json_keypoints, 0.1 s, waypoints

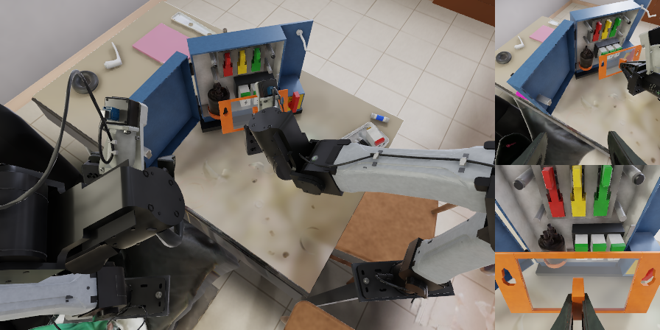R 337 -5 162, 88 21 -42, 22 -98 -4, 10. L 161 175 303, 81 -15 -57, -17 -98 1, 60. Camera -60 53 693, 46 -5 -88, -6 -100 2
{"right": {"points": [231.2, -30.7, 212.7, 333.7, 9.6, 162.7, 340.1, -19.5, 161.4]}, "left": {"points": [64.0, 192.4, 371.0, 154.1, 135.4, 302.9, 167.9, 214.1, 302.3]}}

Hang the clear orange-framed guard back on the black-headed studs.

{"right": {"points": [224.5, -29.9, 218.4, 338.0, 1.1, 193.0, 341.6, -18.5, 192.9]}, "left": {"points": [63.9, 192.3, 370.7, 154.4, 135.9, 302.7, 167.8, 214.4, 302.1]}}
